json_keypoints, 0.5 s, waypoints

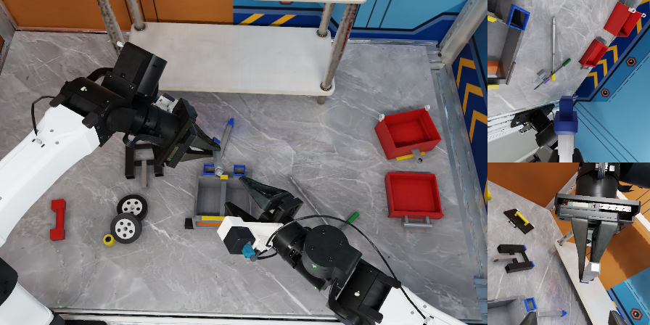R 213 -41 237, 69 72 -10, 55 -43 71, 52. L 301 7 228, 0 -77 -64, 52 -55 66, 10. Camera -43 -40 890, 43 -1 -90, 2 -100 2
{"right": {"points": [131.0, -128.0, 248.9, 193.2, -25.9, 211.5, 233.2, -56.9, 263.1]}, "left": {"points": [301.6, 99.5, 304.4, 309.1, -0.8, 237.3, 293.8, 15.5, 217.8]}}

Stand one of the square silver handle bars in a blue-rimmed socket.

{"right": {"points": [135.6, -126.8, 266.1, 202.1, -23.9, 238.7, 239.1, -60.3, 291.0]}, "left": {"points": [288.5, 99.5, 318.6, 292.8, -4.0, 257.2, 282.7, 5.9, 243.0]}}
